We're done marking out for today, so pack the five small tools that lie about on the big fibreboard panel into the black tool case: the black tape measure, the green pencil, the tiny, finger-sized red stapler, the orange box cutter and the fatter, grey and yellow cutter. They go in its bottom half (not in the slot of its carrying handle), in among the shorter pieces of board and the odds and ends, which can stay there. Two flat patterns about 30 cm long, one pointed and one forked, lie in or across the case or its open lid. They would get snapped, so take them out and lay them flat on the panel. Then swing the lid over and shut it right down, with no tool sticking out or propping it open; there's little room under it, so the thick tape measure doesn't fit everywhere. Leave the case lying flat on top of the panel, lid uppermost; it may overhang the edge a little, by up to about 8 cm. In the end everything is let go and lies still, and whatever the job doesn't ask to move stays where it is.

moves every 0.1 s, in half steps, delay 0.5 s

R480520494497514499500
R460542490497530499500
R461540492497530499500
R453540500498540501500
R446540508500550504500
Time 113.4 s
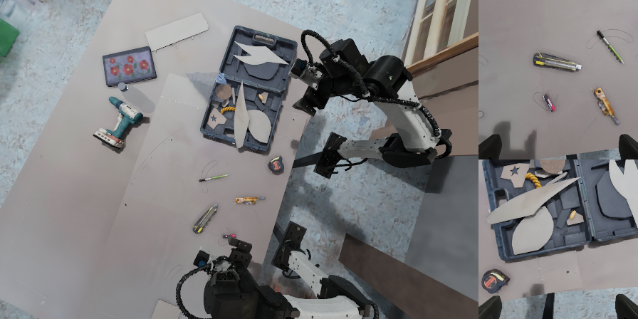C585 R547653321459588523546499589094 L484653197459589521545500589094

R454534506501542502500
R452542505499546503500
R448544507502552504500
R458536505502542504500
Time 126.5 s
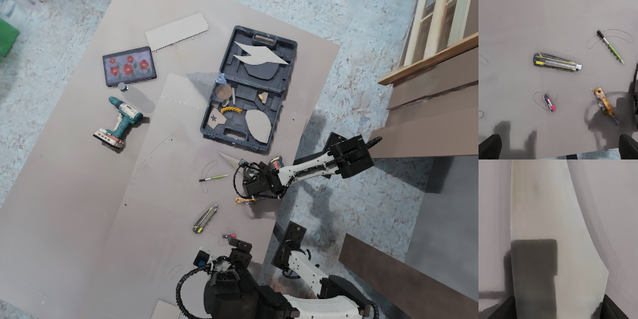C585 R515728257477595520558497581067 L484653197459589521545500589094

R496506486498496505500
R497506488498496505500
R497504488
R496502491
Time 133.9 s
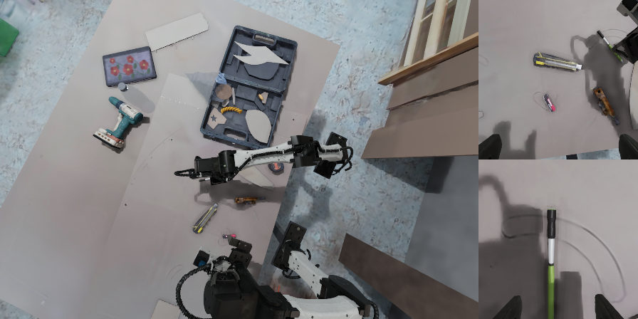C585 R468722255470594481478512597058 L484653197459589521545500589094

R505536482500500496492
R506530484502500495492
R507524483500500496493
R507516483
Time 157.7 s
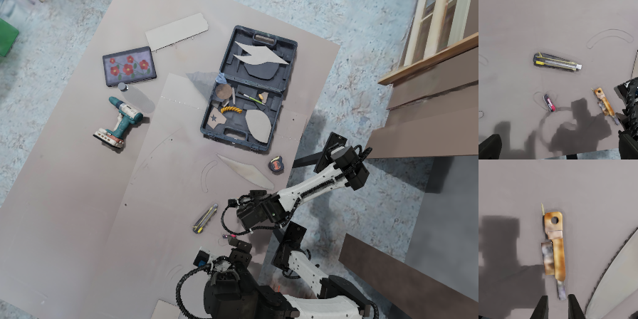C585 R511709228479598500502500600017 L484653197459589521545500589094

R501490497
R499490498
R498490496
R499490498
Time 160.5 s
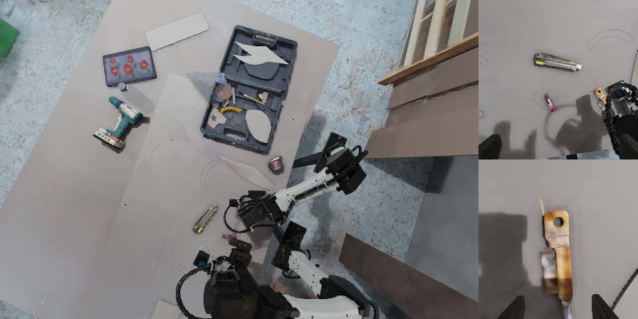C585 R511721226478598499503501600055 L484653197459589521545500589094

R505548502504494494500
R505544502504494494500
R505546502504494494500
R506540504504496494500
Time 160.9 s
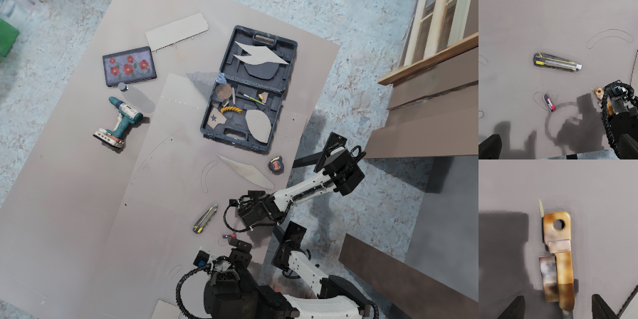C585 R510723226478598499503501600055 L484653197459589521545500589094

R508528503502496495500
R503510501
hold
hold
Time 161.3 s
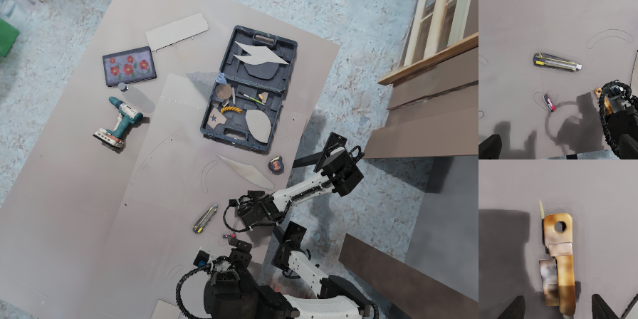C585 R510725226479598500502501600055 L484653197459589521545500589094

hold
hold
hold
R501500502499502498460
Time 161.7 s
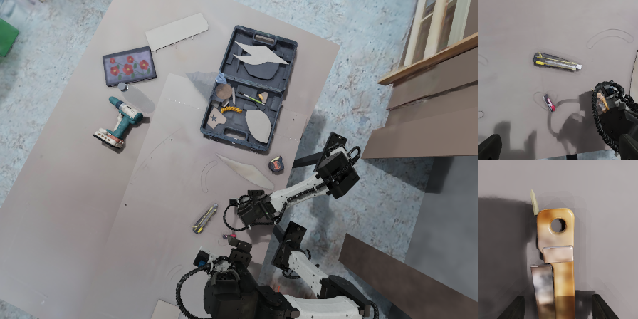C585 R511729226481598501500499600055 L484653197459589521545500589094

R501500502500502500460
R501500502500502500465
R501500502502502499470
R501500502502502499470
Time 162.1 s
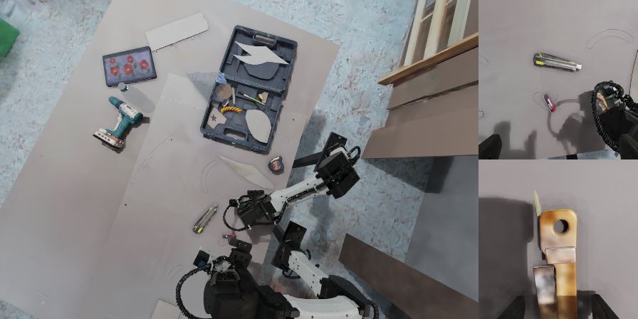C585 R511729226481598500500500600055 L484653197459589521545500589094

R499500503502502499470
hold
hold
hold
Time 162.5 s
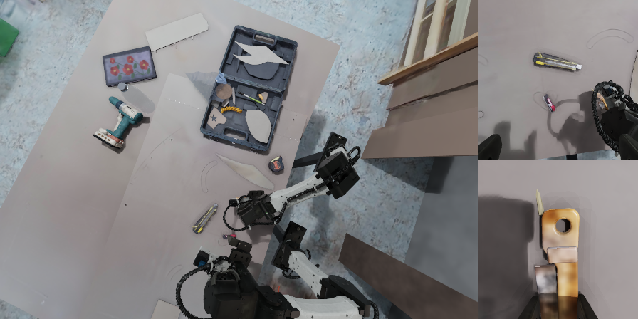C585 R511729226481598500500500600031 L484653197459589521545500589094

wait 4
R498452505
R502406508500498500490
R501378535501488502490
R506366559500478504490
R511386588498468505490
R511412597497462504490
R516446594498456501490
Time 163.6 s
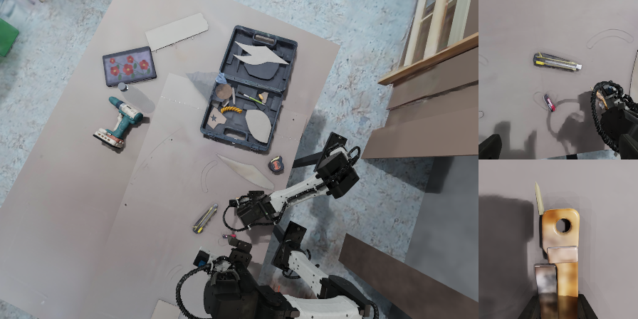C585 R511727226483598501500499600031 L484653197459589521545500589094

R525472561499462498490
R524478555497460499490
R519474559496456502490
R515470573494452505490
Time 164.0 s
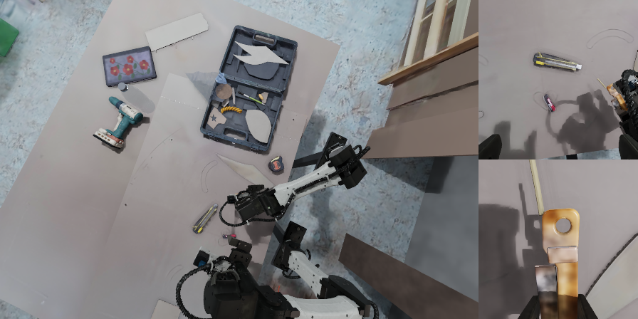C585 R509712237479598500493498600031 L484653197459589521545500589094

R510466557494464507490
R508468554493460508490
R509470556493456508490
R512474567493452508490
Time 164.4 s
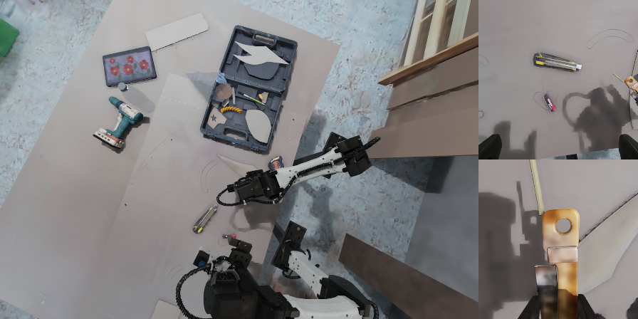C585 R511713249484599500478497597031 L484653197459589521545500589094

R510472553494464507490
R511472550495460509490
R511472552493456508490
R516472566493452508490
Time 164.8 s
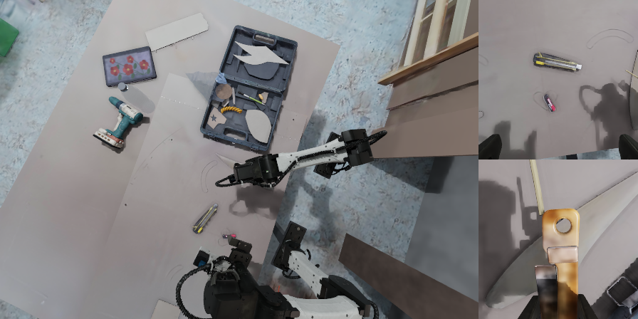C585 R511712260485599497464497593031 L484653197459589521545500589094

R516472552494462507490
R516472548494460507490
R514470549494456505490
R513470560492452506490
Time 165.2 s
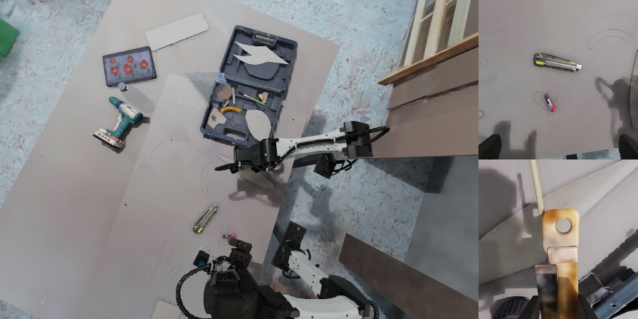C585 R511712272486599495451497587031 L484653197459589521545500589094

R508470549494462507490
R504476547494460505490
R507484548493456503490
R507486561492452502490
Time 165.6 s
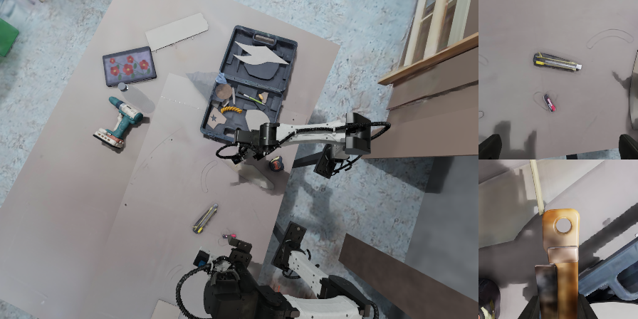C585 R513712284487599493439498579031 L484653197459589521545500589094

R510490549492464502490
R511488546492460502490
R511488546492456502490
R509486560492452502490
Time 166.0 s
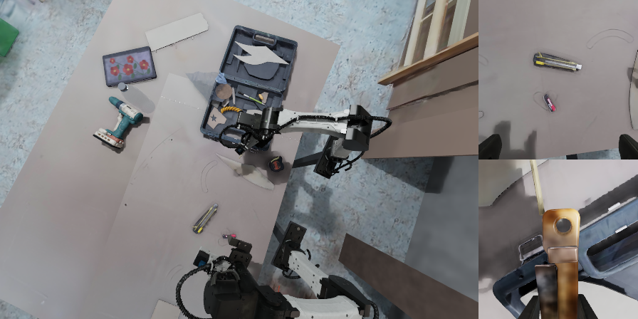C585 R513710295487599492428496570031 L484653197459589521545500589094

R510488544492464502490
R513494542492462502490
R514498544491458500490
R510500553491456500490
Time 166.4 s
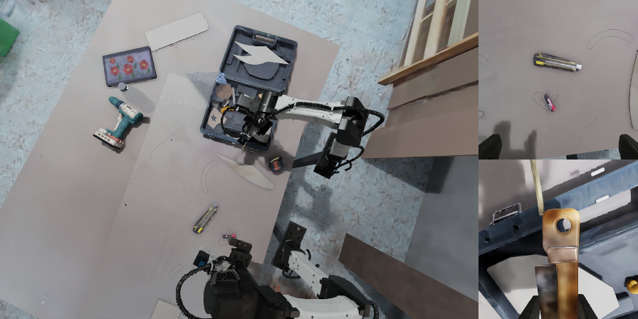C585 R513710307489599491419496559031 L484653197459589521545500589094

R513498545491464500490
R515510522489472501490
R515520499489476501490
R510526493489482501490
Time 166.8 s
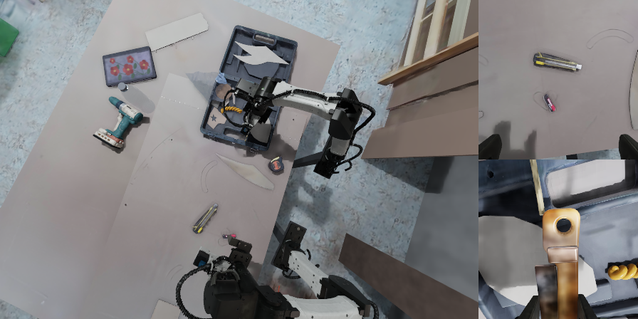C585 R513710318491599490411496546031 L484653197459589521545500589094

R507528492489486501490
R506526495490488502490
R506524495493490503490
R504522494494492505490
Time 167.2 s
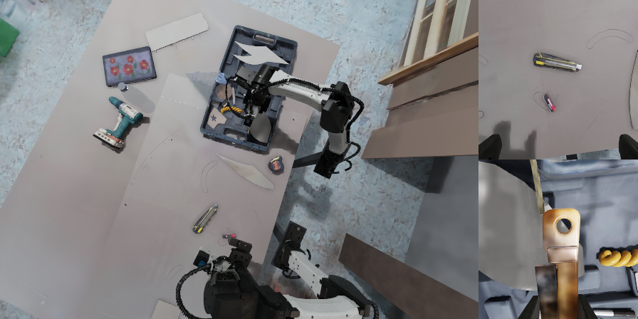C585 R514712327492599489407497537031 L484653197459589521545500589094

R502520495494492505490
R500520496494494505490
R500516496493494503490
R504514494493494503490
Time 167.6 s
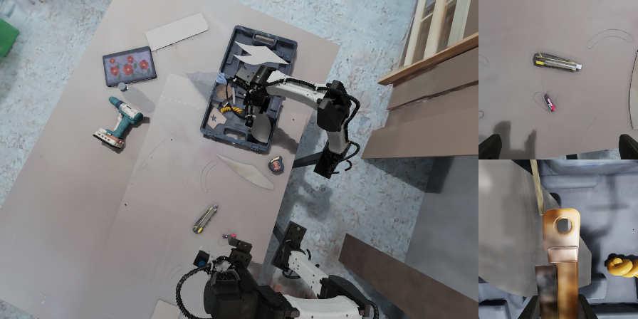C585 R515716328495599488405499532031 L484653197459589521545500589094

R504512494493494503490
R504508494494494505490
R506506493493496503490
R505506491493496503490
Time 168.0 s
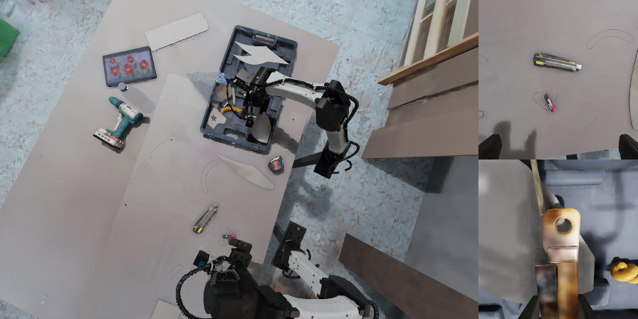C585 R514719328495599488405499530031 L484653197459589521545500589094

R505504491493496503490
R505504491493496503490
R505502491493496503490
R503502492495496503490
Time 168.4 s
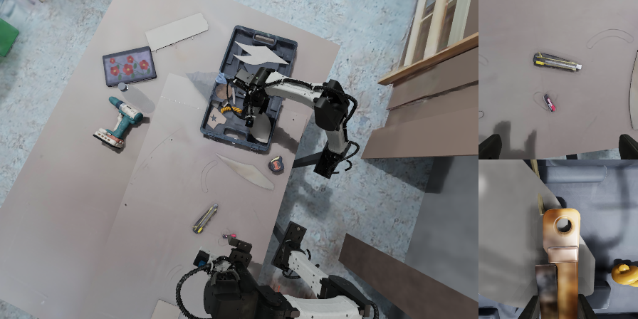C585 R514720328495599488405499530031 L484653197459589521545500589094

R503500492
R502498495
R501496497
R501496497
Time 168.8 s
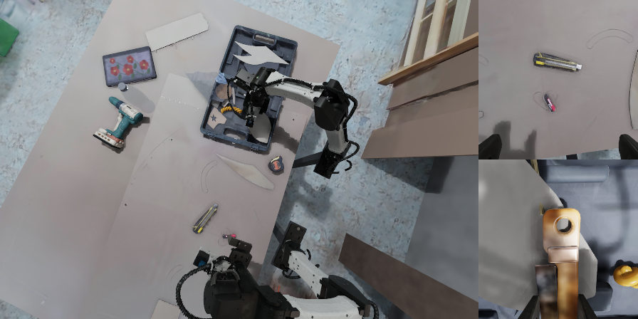C585 R515721328494599486404498529031 L484653197459589521545500589094

R501496497
R501496497
R501496497
R501496497
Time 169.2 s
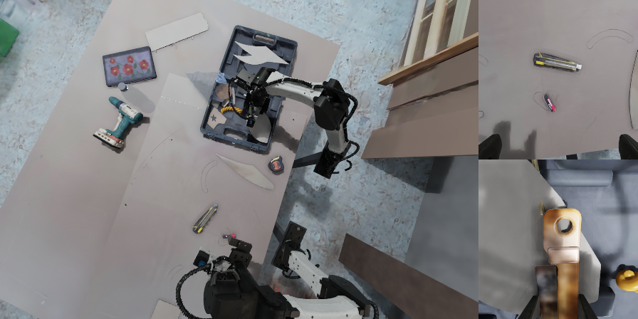C585 R515721328493599485404498528031 L484653197459589521545500589094

R502496499
R502496499
R502496499
R501496497
R502496499
R502496499
R502496499
hold
hold
hold
R500498500500500500514
R500498500500500500510
R500498500500500500509
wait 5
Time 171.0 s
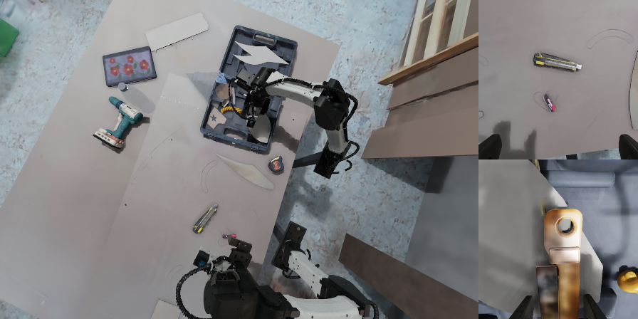C585 R515721328494599484404498528041 L484653197459589521545500589094

R502462499
R503426496500502500500
R514416473497514499500
R522420452496524497500
R528448447493528494500
R535478430489532490500
R538496422486538489500
R532502432487534491500
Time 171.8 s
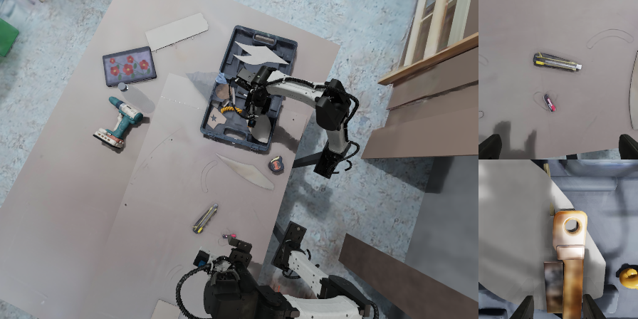C585 R516715327494599484404499529041 L484653197459589521545500589094

R524494433489536496500
R521492432488540499500
R516496441491534500500
R509494440492536502500
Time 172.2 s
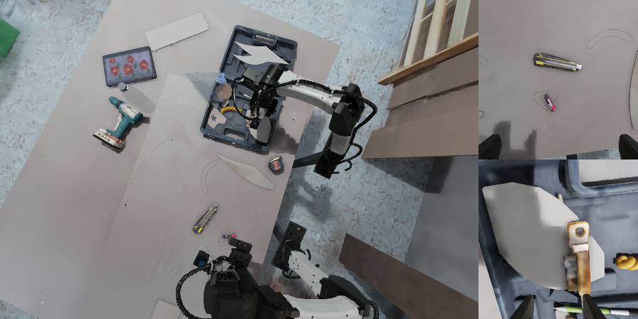C585 R523708318495598481409503541041 L484653197459589521545500589094

R506494437491540504500
R505498445491536504500
R506496442491538504500
R506496437489540505500
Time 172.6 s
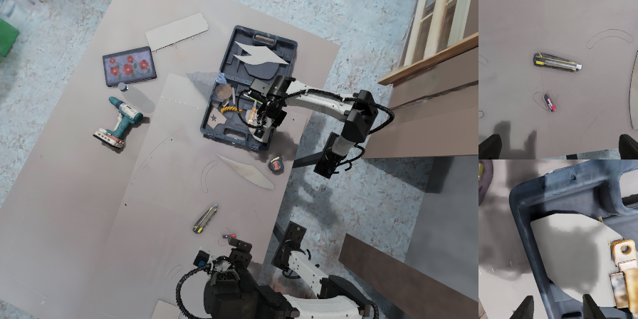C585 R530706306497597476417511555041 L484653197459589521545500589094

R504498443491536504500
R503496441490538507500
R498496445490538507500
R500498445490536507500
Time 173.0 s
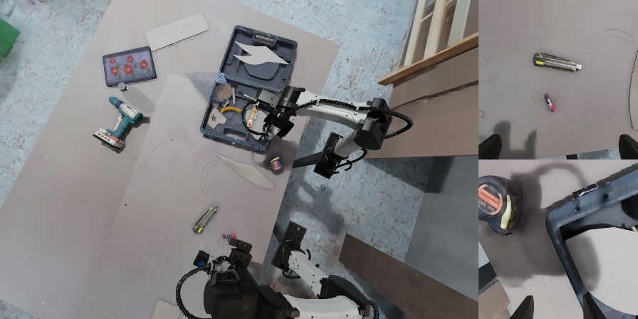C585 R535705297494596473427515567041 L484653197459589521545500589094

R489498463493526508500
R485498469493524508500
R484500475493522508500
R486500471493520508500
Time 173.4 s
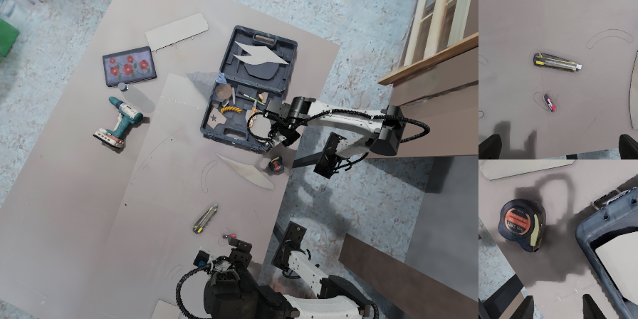C585 R541704286491595470439519577041 L484653197459589521545500589094

R485498474495518509500
R482498480496516511500
R481500483496514511500
R481500483495512509500
